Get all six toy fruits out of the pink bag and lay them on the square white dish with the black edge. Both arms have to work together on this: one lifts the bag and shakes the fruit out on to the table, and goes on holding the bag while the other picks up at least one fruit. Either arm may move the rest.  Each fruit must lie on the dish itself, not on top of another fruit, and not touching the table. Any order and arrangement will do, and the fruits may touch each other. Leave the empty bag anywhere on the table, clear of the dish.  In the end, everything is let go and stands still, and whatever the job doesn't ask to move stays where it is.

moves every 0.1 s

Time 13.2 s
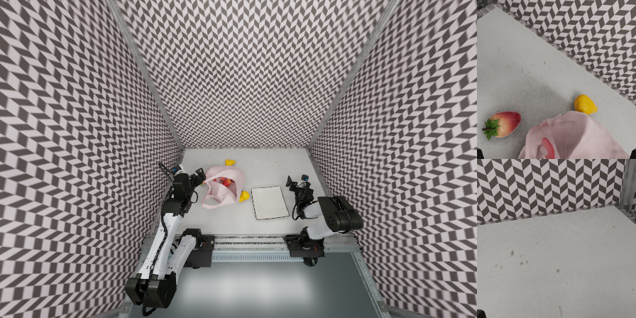C550 R599689367514517598599506485093 L441653352494542591582450528093

L510497493499514516460
L520494487497528532460
L526486482499537542479
L528477480502540545500
L527475479505541545500
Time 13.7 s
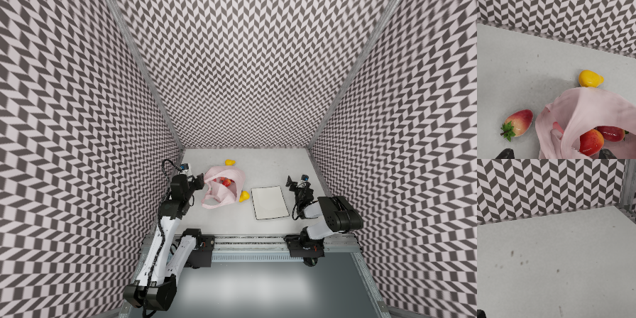C550 R599689367514517598599506485093 L447650348507544589599483501053

L527480479505541545500
L525488479504540545500
L524494479504539546500
L523498479504538544500
L523502479504537543500
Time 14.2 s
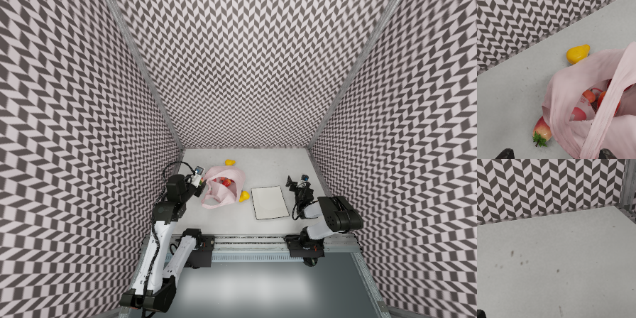C550 R599689367514517598599506485093 L455646341522549584584534458053

L523505481504535537500
L522507483503532532500
L518506488503525524500
L516503491502519517500
L511499495502512510500
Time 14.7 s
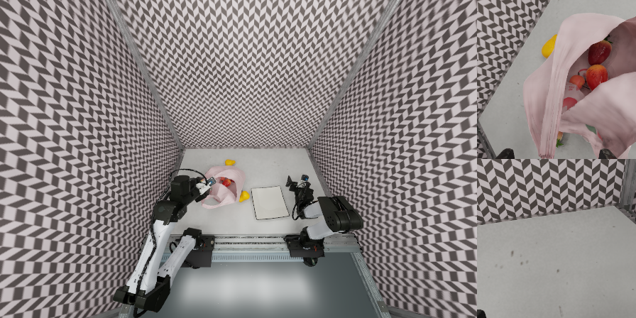C550 R599689367514517598599506485093 L462650336532557576551557436053

L505496497502507505500
L502494499502503503500
L501493500502502501500
L502492500502502501500
L501492500502502501500
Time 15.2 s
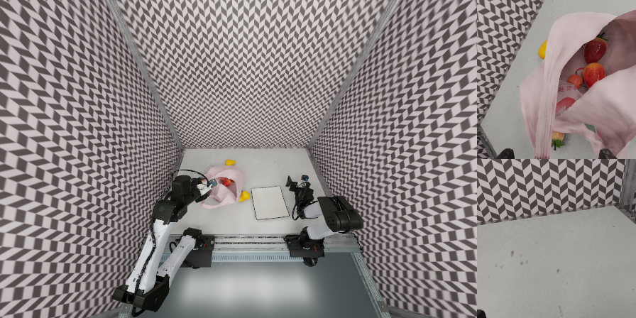C550 R599689367514517598599506485093 L463650335533557575547559435053

L501494500
L501497500
hold
hold
hold
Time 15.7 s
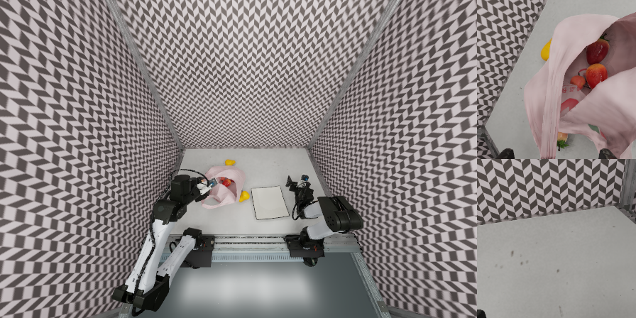C550 R599689367514517598599506485093 L463649335533557575546560435053

hold
hold
hold
hold
hold
L506500518504499499500
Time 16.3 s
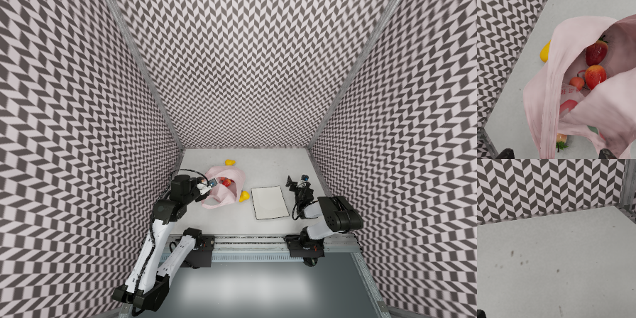C550 R599689367514517598599506485093 L463648335534557575546560434053

L511501537507499498500
L515511546506499498500
L516522547503498499500
L514524538502498499500
L511520531502498499500
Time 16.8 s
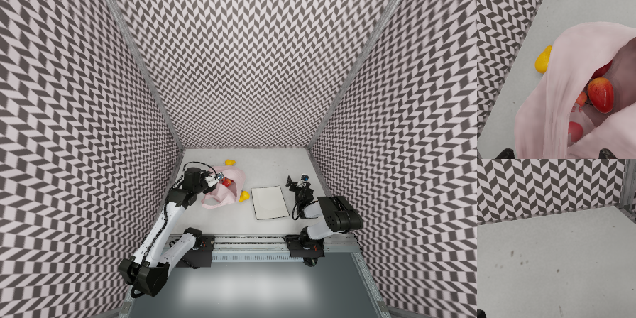C550 R599689367514517598599506485093 L470657349536559573543559432053

L506513522503497499500
L505511517502497499500
L503508511501497499500
L500505507501497499500
L498504504501497499479
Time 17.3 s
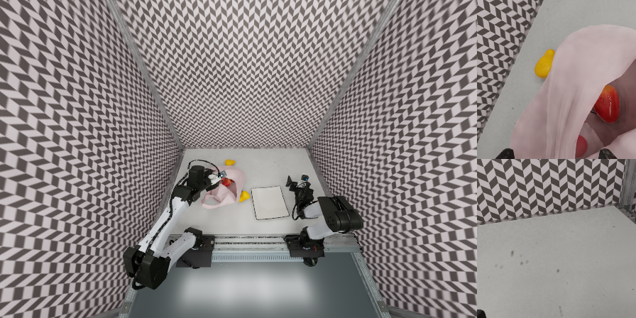C550 R599689367514517598599506485093 L472660353536558573543559432048

L498504503501497499479
L498504503501497499489
L498504502501497499500
L498504502
L499501501
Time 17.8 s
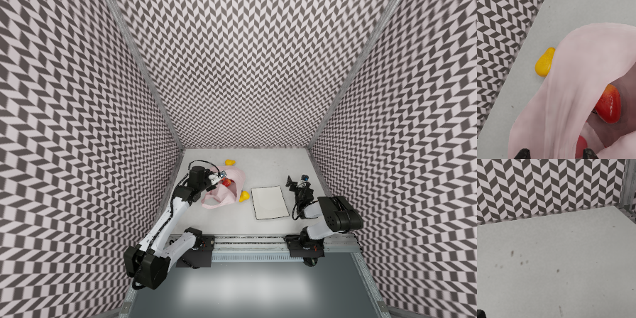C550 R599689367514517598599506485093 L471661354535558574544559433033

L499499501501499500467
L500498500501500500468
L500498499501500500482
L500498499501500500482
L500499500500500500482
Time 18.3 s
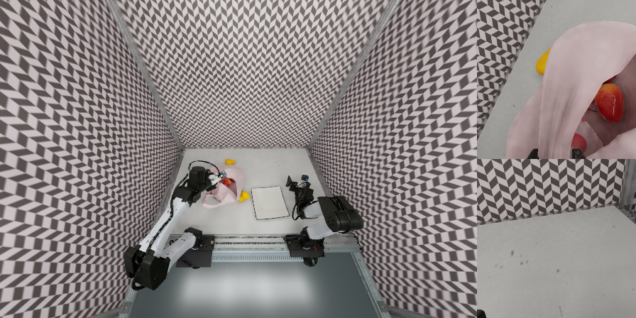C550 R599689367514517598599506485093 L471661354534557575545560434019

hold
hold
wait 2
L500482500
L500465500
L503440501
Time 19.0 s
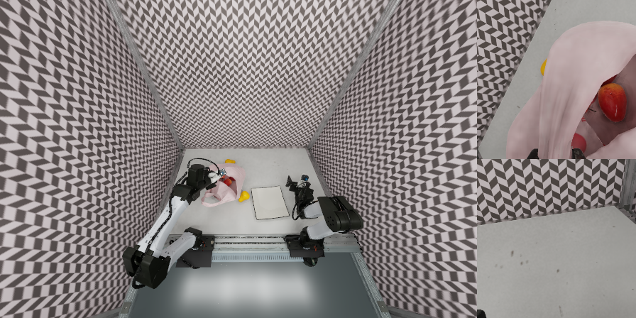C550 R599689367514517598599506485093 L471654355534556575545560434019

L505427499
L503449480506500496490
L498477461511499492490
L496511450515499489490
L498512456521498486490
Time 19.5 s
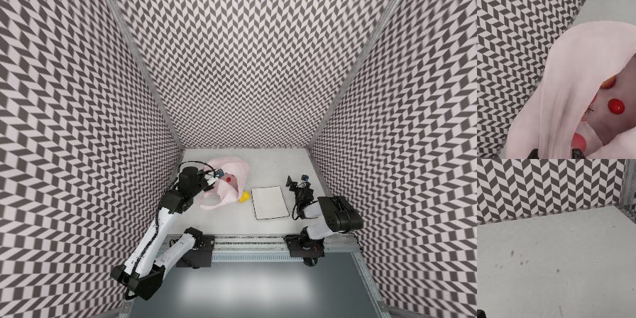C550 R599689367514517598599506485093 L473641343540542582549565443019

L506509487522497486490
L513506514520497487490
L504498492517495494490
L492492454516495500490
L503482476517495507490
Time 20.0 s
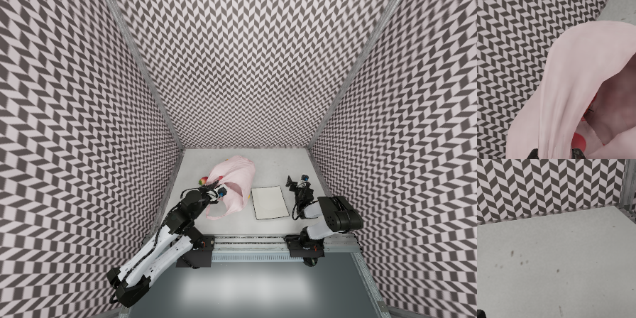C550 R599689367514517598599506485093 L478647335545524586552571453019

L512487525514489512490
L522504525503482523490
L533498480500487526490
L523468492499492521490
L493460547495483519490
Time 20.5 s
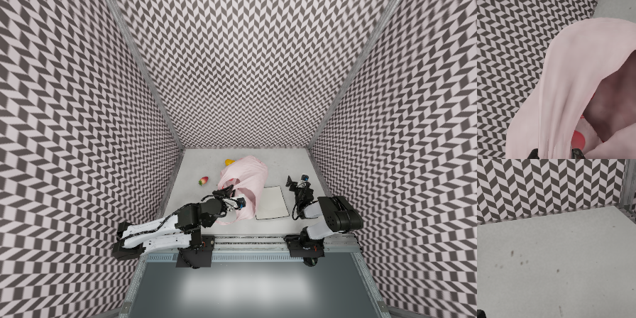C550 R599689367514517598599506485093 L495637329542524587537583459019

L491441569489476523490
L525423532482491527490
L536476502482503519490
L507552500482499515490
L481545507480495519490
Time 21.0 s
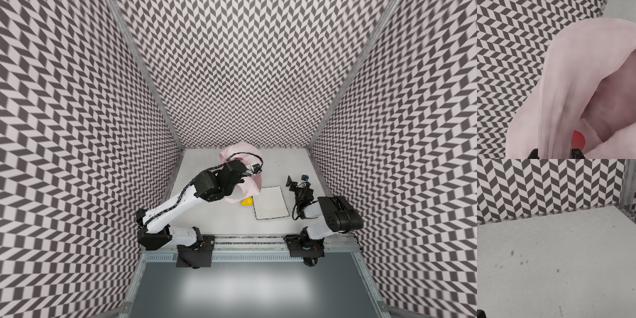C550 R599689367514517598599506485093 L503625346522545587526583451019

L488476514482496514490
L498436511491498502490
L487501508489499501490
L477586508480499509490
L469563529474500501490
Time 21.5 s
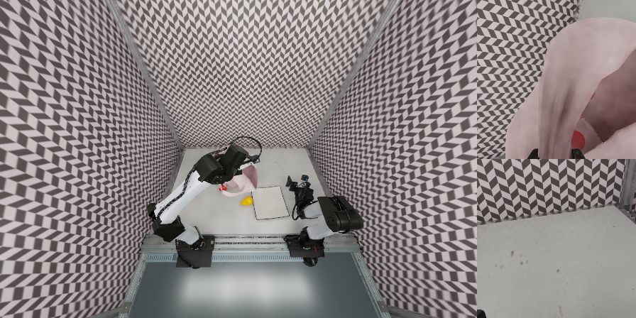C550 R599689367514517598599506485093 L500625354515560578524574438019

L470492547476500483490
L464475534480500473490
L457514502478504477490
L465551501475509486490
L479532530484510484490
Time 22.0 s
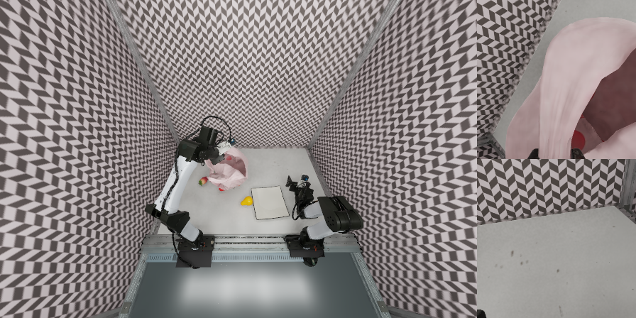C550 R599689367514517598599506485093 L479627369525573564549548427019

L488511505501508477490
L489512461510507474490
L476511417528506475490
L462483411550503473490
L495457452557501482490
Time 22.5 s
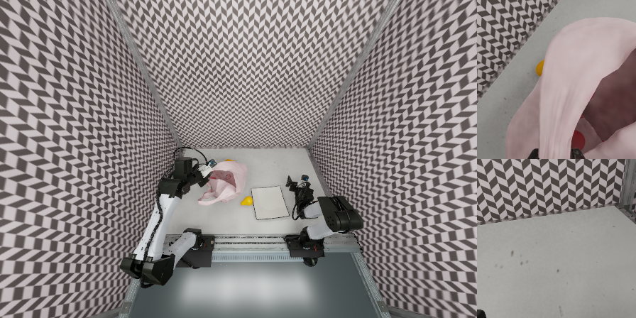C550 R599689367514517598599506485093 L464642347539552576563544436018

L541444490553503494490
L540469488537506501490
L493514466524495502490
L480501493516485505490
L510458526515490507490
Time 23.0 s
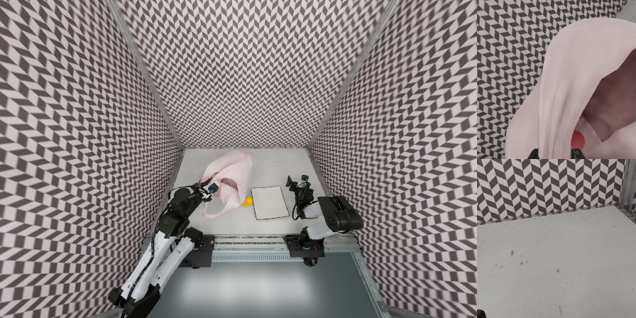C550 R599689367514517598599506485093 L472640335545519587560566454018

R486497487491491496500 L526469520507493513490
R472494474482483492500 L515505489502491518490
R457490459473473488500 L473507482502489515490
R447505450462467485500 L437489506502484510490
R441527445449463481500 L415483540498480509490
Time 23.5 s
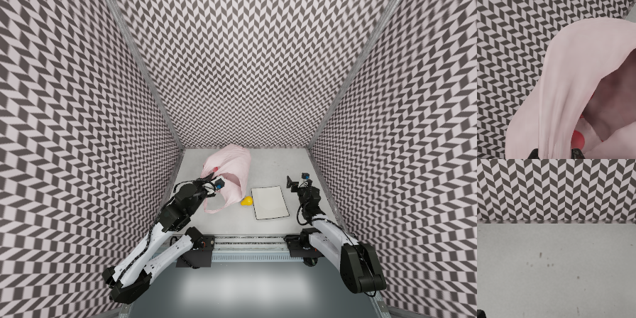C550 R590675359496523597600496504093 L470631340531520593556575465018

R437533435442459478500 L429482541494491508490
R434527424441457477500 L444482538492502507490
R435519416442455476500 L453480536492508505490
R443514415447458478500 L456478535493510503490
R456515419451463479500 L453476534495508503490
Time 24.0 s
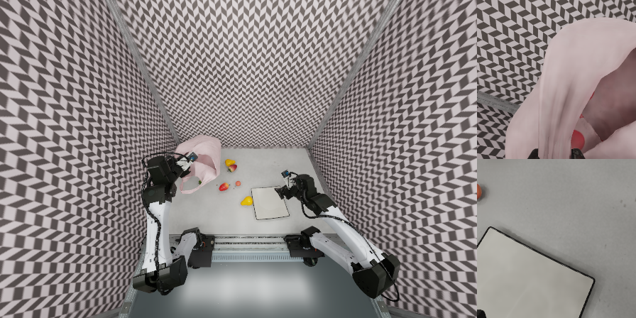C550 R566672344468567567585489552093 L438622358512529595558575469018

R476524433459474481500 L461481527496507502490
R488519445469481485500 L471483519497506502490
R498511462480490491500 L490492508497506501490
R502502475489494496500 L501498500497506501490
R503500484493497498500 L506503495497505500490
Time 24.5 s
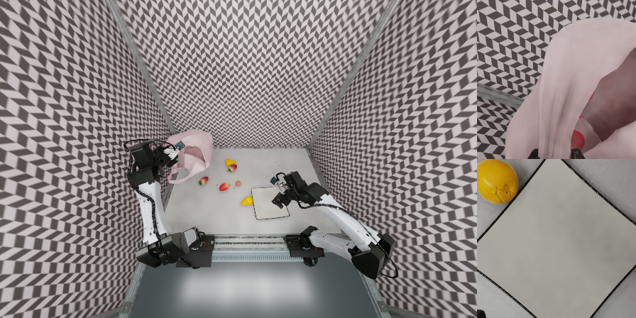C550 R558678328470591530568498573093 L424616368513532594557575466018

R502500488495498499500 L505502495498504500490
R500499490496498500500 L504500496499503500490
R500498492497498500500 L503500496
R499498494 L502500497
R499499495 L502499498
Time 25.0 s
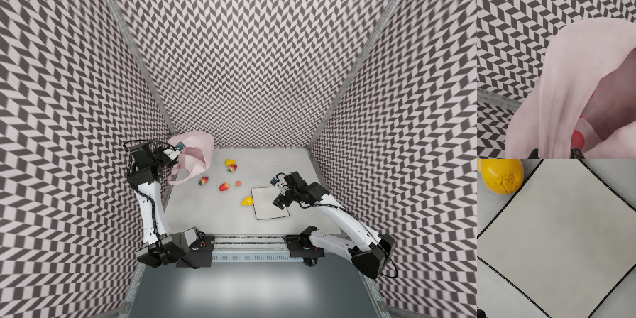C550 R559678326471592527567500574093 L425617367515533593556575464018

R499500497
hold
hold
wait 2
R486506504501483493500
R473512506501466485500
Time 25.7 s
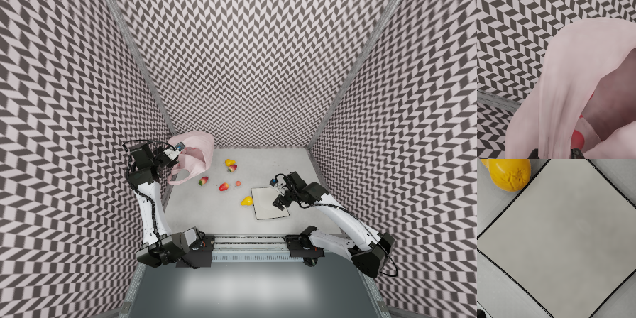C550 R558678325470592525565500576093 L426617367516533593556575464018

R459519509499453480500
R455526511497449476500
R456527511496449475500
R458522511497449476500
R457520513497453478500
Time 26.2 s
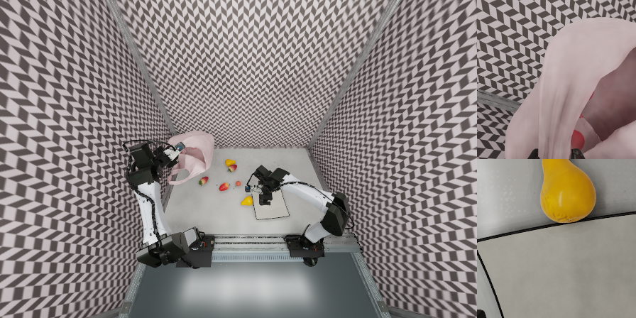C550 R533687331487599503499496600093 L426617367516533593556575464018

R457522514497456478500
R466519511498466482500
R476517508498475486500
R497511501498486489500
R508507499498493491500
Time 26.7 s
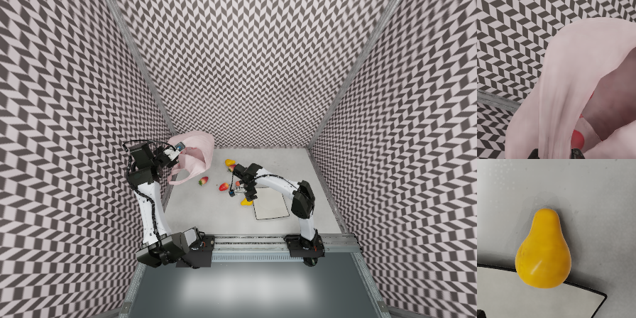C550 R515692337497600501463498593093 L426617367516533593556575464018

R514506496498497492500
R513506497498499493500
R511506497498499494500
R511506498498500494500
R509506498498500495500
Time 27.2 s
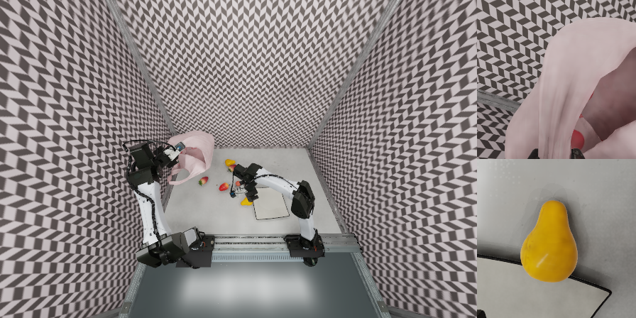C550 R517692336500600500461500592093 L426617367516533593556575464018

R507505499499500496500
R504504500
R503502500
R502502500
hold
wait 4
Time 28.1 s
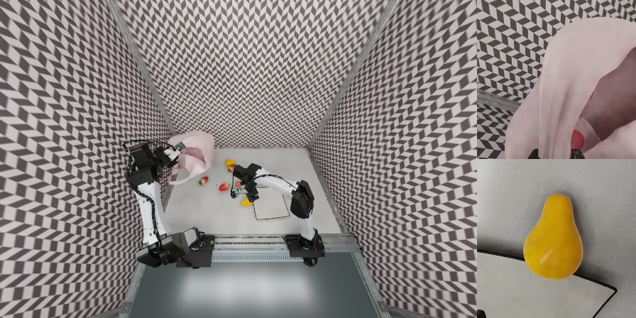C550 R519693336503600500460502592093 L426617367516533593556575464018

hold
hold
hold
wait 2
R494519502502506503500
R490539504504511506500
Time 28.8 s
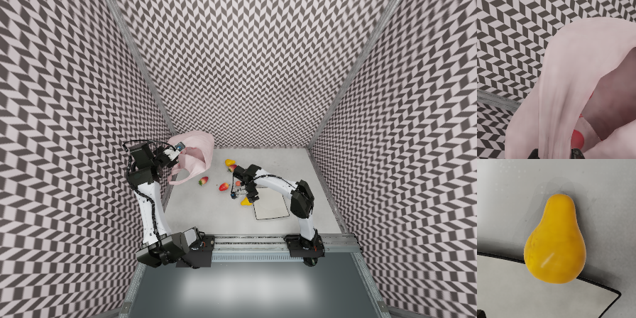C550 R520697335504600499462503592093 L425617367516533593556575464018

R494549502503510504500
R494545503503508504500
R492531504503505504500
R494525503502503502500
R494513503501502502480
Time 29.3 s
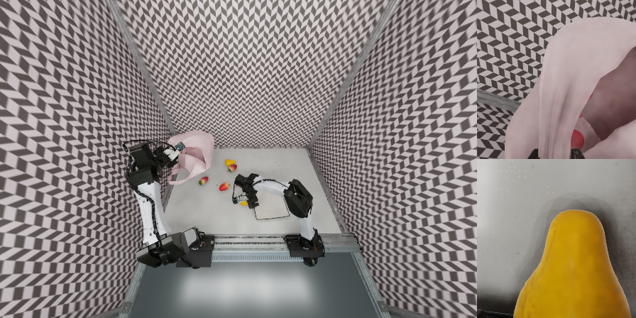C550 R522713334506600498468504595088 L425616367516533593556575464018

R494505503502502502480
R494500502502502502489
R496499501
R496499501
R497499501
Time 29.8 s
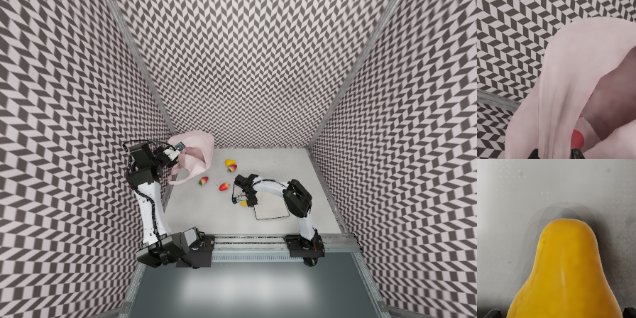C550 R521714335505600499469503595073 L425616367516533593556575464018

R497499500501501501460
R498499500500501501460
R499499500500500501460
R499499500500500501460
R499499500500500500460
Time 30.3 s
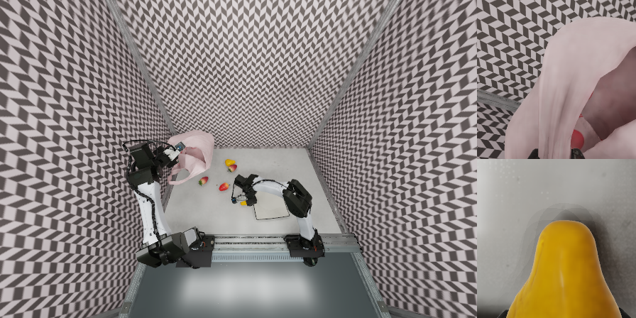C550 R520714335504600499470502595058 L425616367516533593556575464018

R500499500500500500460
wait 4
R507476495498500497490
R513452489495501494490
R513434496498502498490
R512425504503502504490
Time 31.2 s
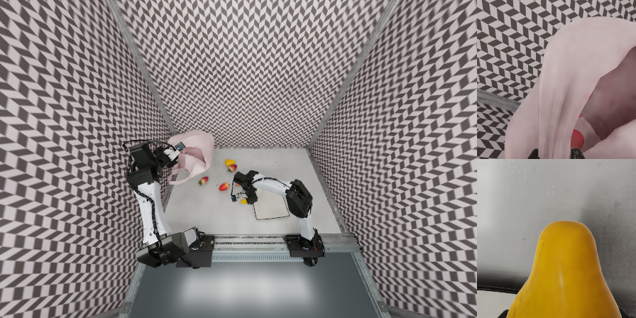C550 R521707334507600497470505595058 L425616367516533593556575464018

R535439505503504504490
R555455505503506503490
R572477508502509502490
R577492510503510503490
R561512509504508503490
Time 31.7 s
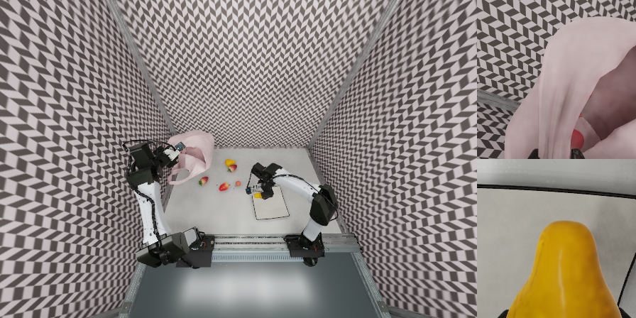C550 R541691336503600500482501598058 L425616367516533593556575464018

R543527510505505504490
R521539505503501502490
R509544502501499501490
R501535503
R500529504501498501490
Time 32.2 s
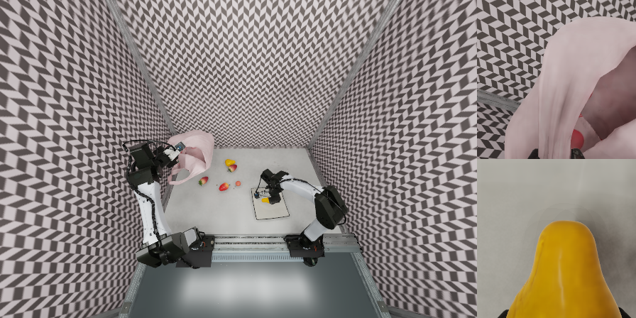C550 R555706334504600498488502599058 L425616367516533593556575464018

R498520505
R499515505
R500510503
R501508502499499500490
R501506502499500500514
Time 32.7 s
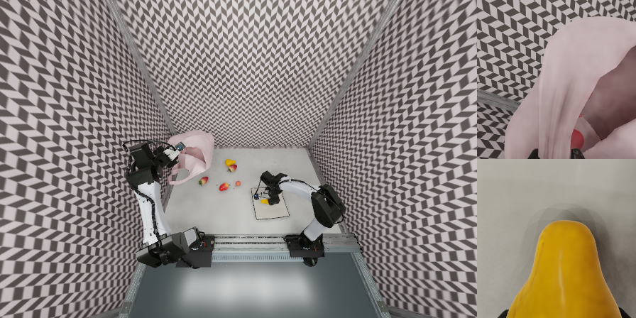C550 R555711334503600499487502599058 L425616367516533593556575464018

R501505501499500500512
R501503502500500500510
R501502501
R501502501
R502502501
R501502501
R502502501
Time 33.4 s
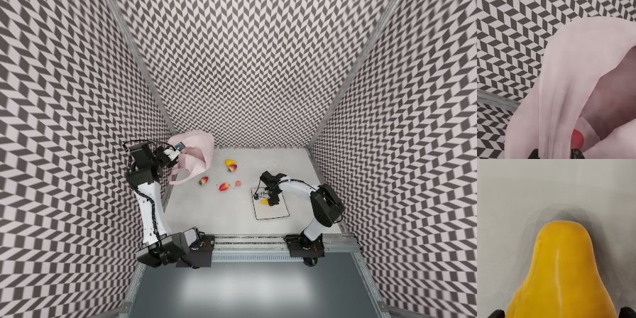C550 R554711335503600499487501599069 L425616367516533593556575464018

R501502500
hold
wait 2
R506479492496500498500
R510458484492500496500
R496441496496500501500
